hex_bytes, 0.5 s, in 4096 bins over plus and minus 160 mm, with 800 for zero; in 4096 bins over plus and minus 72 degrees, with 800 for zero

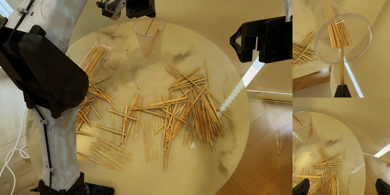R 204 270 272, -16 65 74, 98 4 18, 94. L -11 327 447, 37 87 31, 1 -33 94, 4. Camera 551, -7 88 46, 100 8 0

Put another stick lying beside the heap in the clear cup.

80080080080080080001193A83FA43862808796FEF
